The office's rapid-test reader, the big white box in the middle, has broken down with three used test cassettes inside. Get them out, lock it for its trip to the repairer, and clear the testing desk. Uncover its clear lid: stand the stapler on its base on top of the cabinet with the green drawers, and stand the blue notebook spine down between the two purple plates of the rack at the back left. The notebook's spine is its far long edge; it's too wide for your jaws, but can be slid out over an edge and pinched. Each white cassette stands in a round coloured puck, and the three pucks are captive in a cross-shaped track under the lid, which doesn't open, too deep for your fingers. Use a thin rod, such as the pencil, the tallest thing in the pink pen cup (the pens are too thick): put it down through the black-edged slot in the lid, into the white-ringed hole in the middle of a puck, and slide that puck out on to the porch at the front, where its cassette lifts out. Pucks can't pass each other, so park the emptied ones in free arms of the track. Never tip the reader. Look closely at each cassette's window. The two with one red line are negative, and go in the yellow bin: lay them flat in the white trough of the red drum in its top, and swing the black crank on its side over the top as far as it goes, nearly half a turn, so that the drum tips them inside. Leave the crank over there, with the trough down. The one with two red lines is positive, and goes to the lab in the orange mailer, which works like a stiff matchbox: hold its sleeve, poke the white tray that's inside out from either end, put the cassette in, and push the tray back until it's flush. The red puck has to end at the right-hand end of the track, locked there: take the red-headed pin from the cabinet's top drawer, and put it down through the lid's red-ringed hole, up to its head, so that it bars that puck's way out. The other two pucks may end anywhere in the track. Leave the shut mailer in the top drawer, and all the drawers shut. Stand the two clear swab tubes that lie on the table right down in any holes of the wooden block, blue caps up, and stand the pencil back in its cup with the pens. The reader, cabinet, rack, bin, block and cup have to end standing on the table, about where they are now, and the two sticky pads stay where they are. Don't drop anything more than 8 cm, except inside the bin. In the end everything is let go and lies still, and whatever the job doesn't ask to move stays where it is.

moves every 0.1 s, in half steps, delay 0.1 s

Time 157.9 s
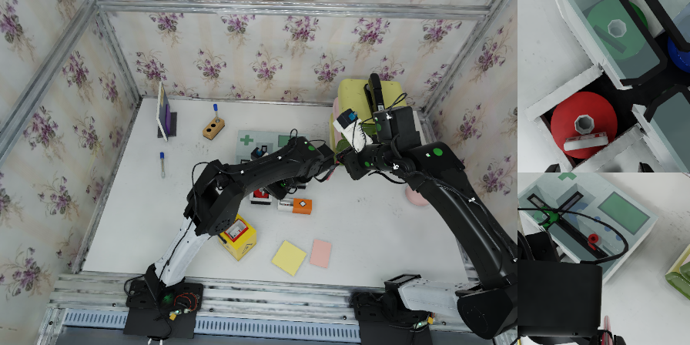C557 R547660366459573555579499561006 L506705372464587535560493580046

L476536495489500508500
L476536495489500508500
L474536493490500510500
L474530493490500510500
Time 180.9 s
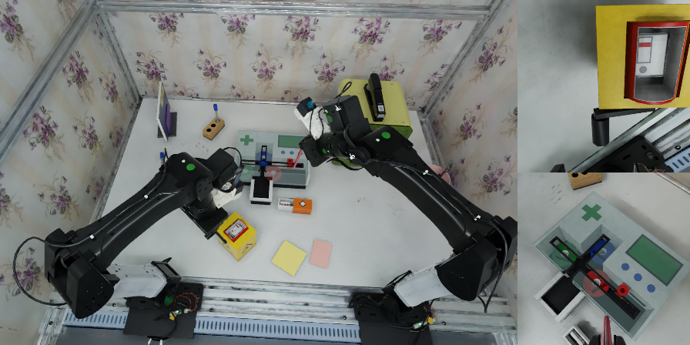C557 R525660375456570556578499562006 L467688330504600501572498430040

R505522495493504497495
R505522495493504497495
R503522495493502497495
R504520497493502497495
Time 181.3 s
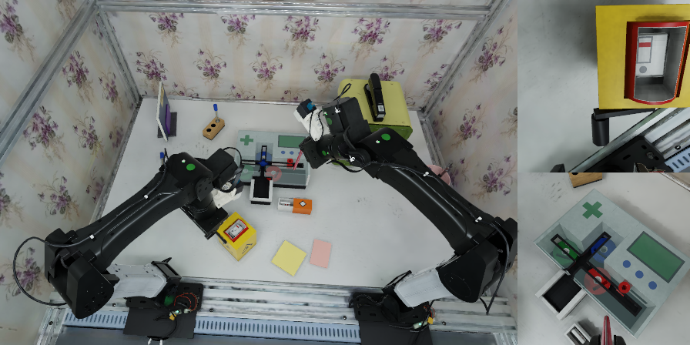C557 R525660374456570556579499562006 L467688330504600501572498430040

R502518498493502497495
R502516498493500497495
R502516498
R500514500
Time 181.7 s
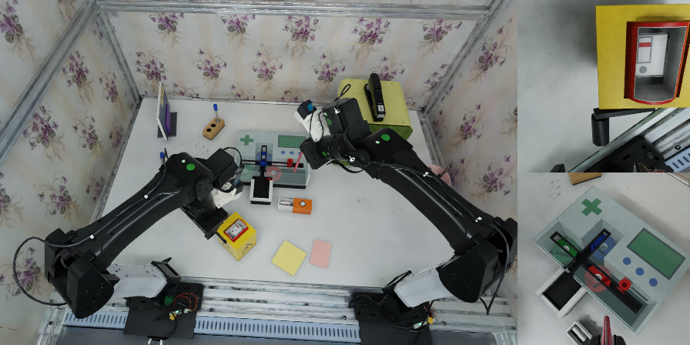C557 R525661374457571555579500561006 L467688330504600501572498430040

R498512500
R498508502
R498506502
R498504502
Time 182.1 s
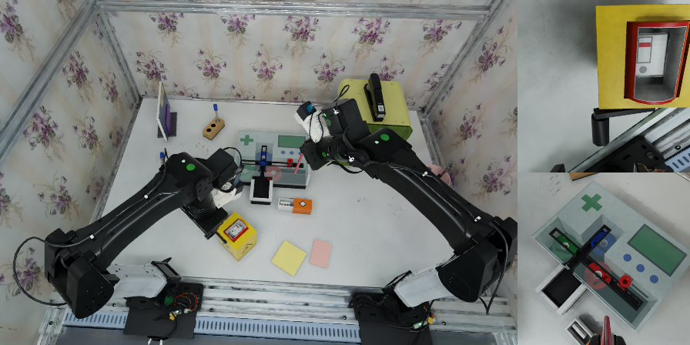C557 R525662374458572554579500561006 L467688330504600501572498430040

hold
hold
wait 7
R472496514 L498514498
R444494528 L493526495498498502500
